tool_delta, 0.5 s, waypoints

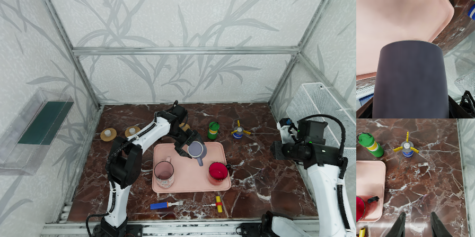R 396 647 380, 0 82 57, 100 -1 2, 31. L 82 752 438, 68 70 -22, 68 -48 56, 83. Camera 889, 0 77 64, 100 0 0

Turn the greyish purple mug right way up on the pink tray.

R520440485522498512499 L475525456475524599459
